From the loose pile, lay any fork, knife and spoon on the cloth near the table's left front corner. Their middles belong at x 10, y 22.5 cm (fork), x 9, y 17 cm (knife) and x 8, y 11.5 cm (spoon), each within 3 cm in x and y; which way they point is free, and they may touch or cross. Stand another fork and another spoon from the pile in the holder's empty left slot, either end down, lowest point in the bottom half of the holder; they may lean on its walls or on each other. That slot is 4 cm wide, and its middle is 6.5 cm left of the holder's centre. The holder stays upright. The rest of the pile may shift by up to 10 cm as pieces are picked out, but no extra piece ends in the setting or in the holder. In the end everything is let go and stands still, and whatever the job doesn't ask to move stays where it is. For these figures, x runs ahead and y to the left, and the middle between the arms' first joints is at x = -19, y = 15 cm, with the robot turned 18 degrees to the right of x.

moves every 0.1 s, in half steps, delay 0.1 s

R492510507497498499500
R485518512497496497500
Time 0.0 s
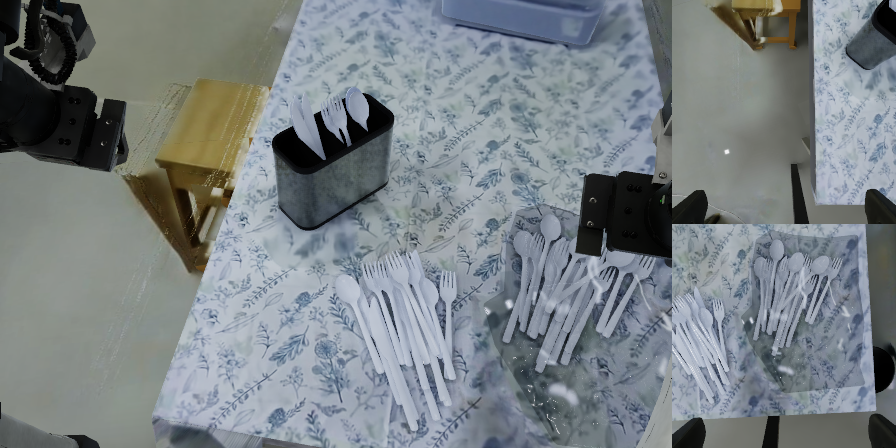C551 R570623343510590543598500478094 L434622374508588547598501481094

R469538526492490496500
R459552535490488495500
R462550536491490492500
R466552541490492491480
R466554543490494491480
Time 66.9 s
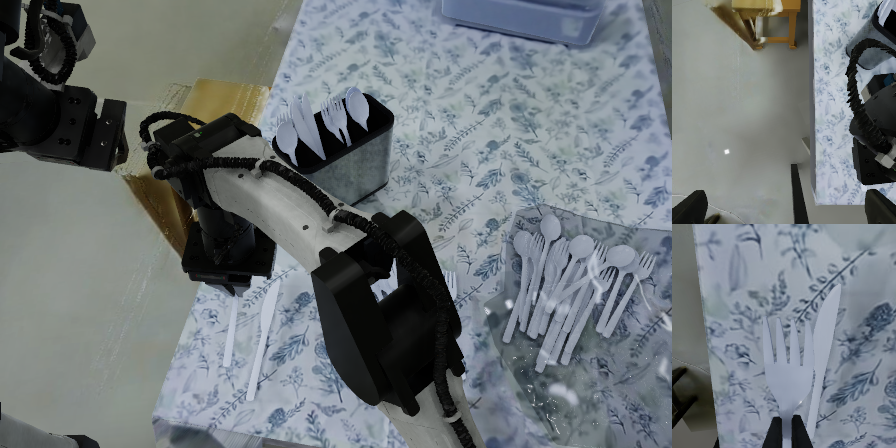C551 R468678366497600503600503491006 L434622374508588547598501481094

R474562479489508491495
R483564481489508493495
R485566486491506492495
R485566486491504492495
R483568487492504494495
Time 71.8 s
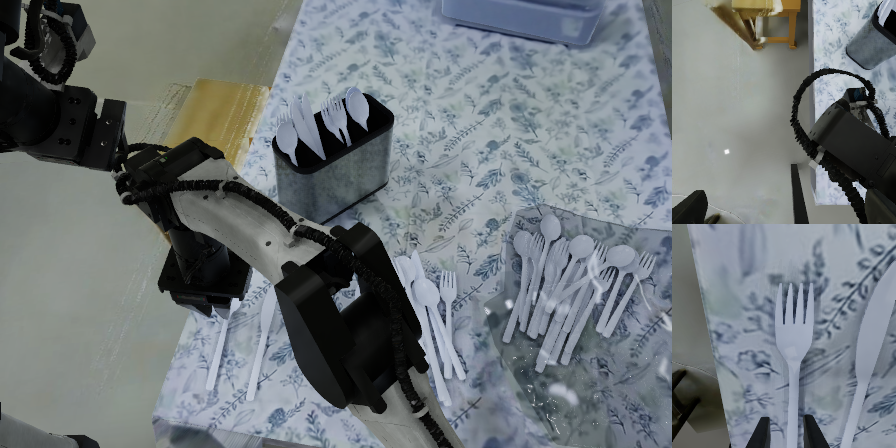C551 R462686363502600498599498487019 L434622374508588547598501481094

R576464506503490503500
R583470514506488504500
R573478521510486509500
R577486520510482509500
R551486520510486509500
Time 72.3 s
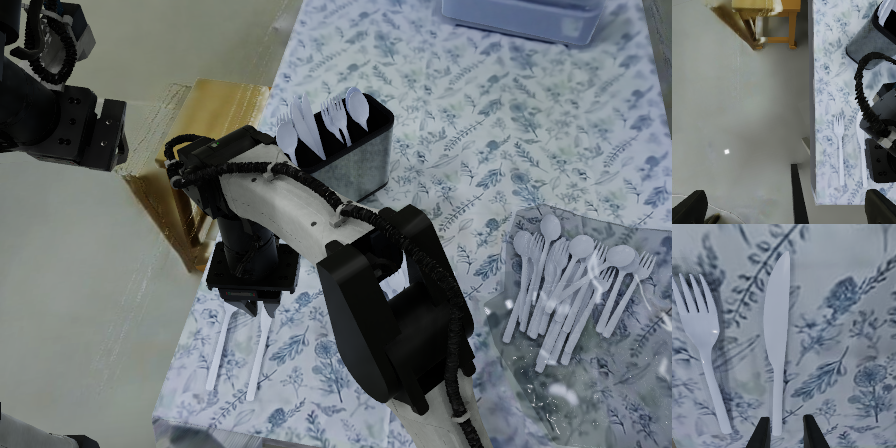C551 R479683361505600493600494492019 L434622374508588547598501481094

R551486525511486509500
R557486523513484508500
R575488516511482507500
R558484520511488509500
R559484524513486508500
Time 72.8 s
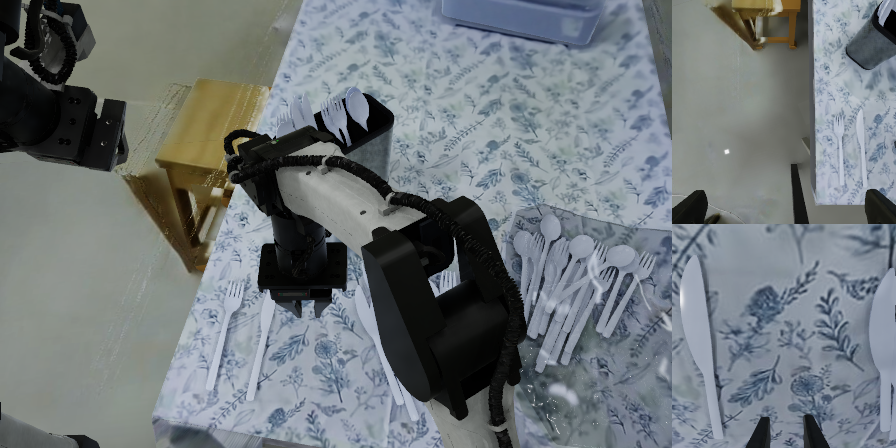C551 R493683361504600493600495499019 L434622374508588547598501481094

R562488521513484508500
R577492516510482505500
R560488520510486505500
R560488522513486506500
R565490518512482504500
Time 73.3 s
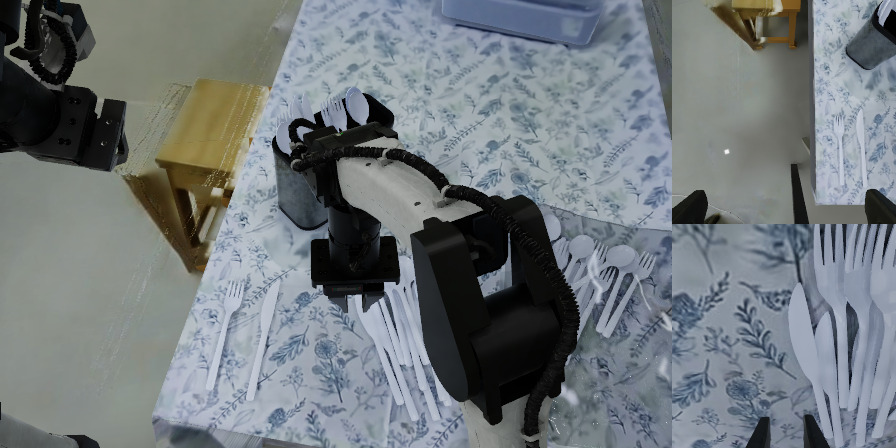C551 R507682363503600493600497504019 L434622374508588547598501481094

R581492514510482505500
R563490518512486504500
R559494518512486504500
R551496514511484502500
R553498513511486502500
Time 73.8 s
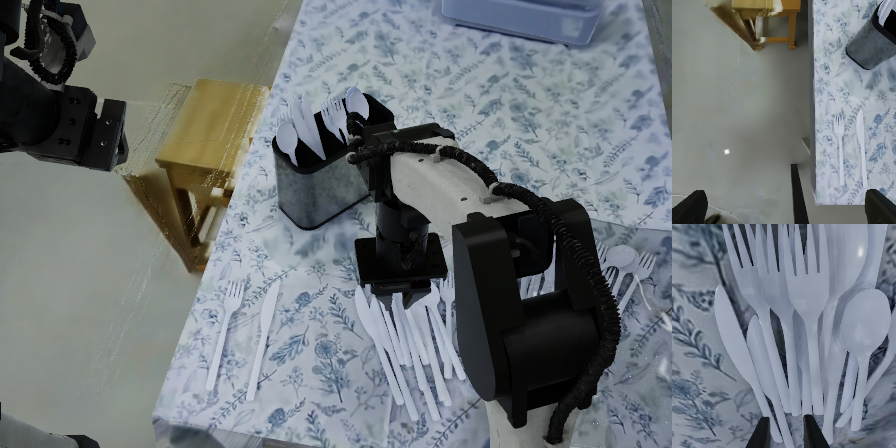C551 R520683363502600493599499511019 L434622374508588547598501481094

R554498515511488502500
R541496515511490502500
R529498516511492502500
R522502514511494502500
R521504512511496502500
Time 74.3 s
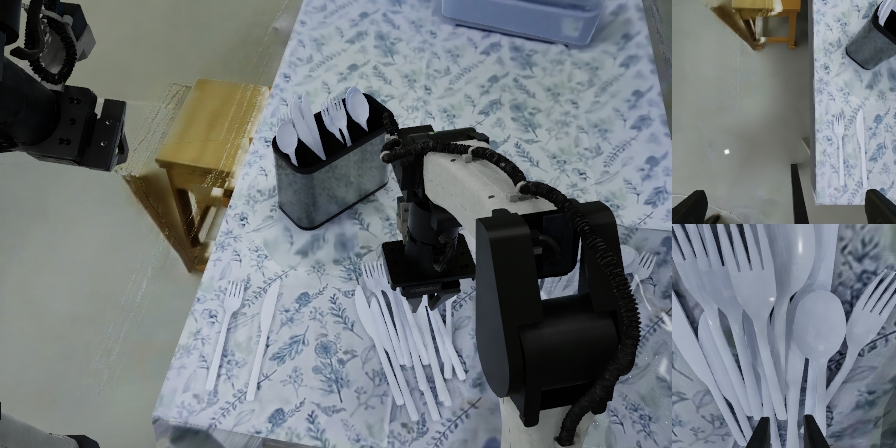C551 R528684364501600493599500515019 L434622374508588547598501481094

R521504512511496501500
R519502512511498502500
R518502515513498502500
R519504512511498501500
R513498514511498501500
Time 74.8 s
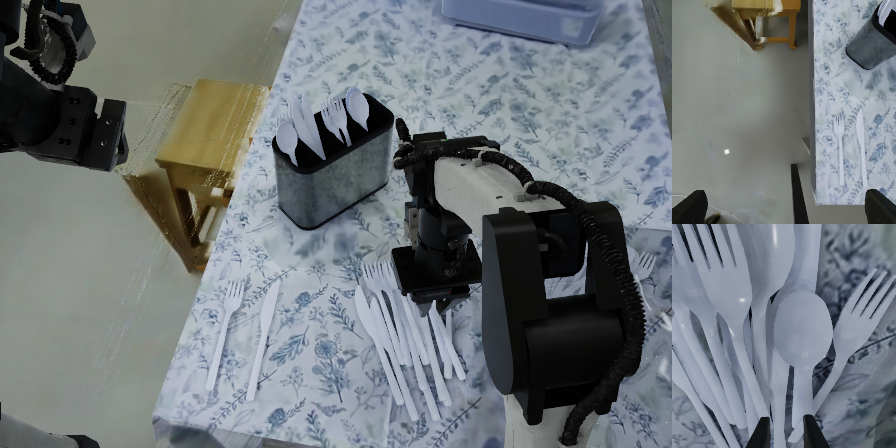C551 R531687364501600493599500517019 L434622374508588547598501481094

R509494514511498501500
R506494513511500501500
R506494513511500501500
R506494513511500501500
R508494510511500501500
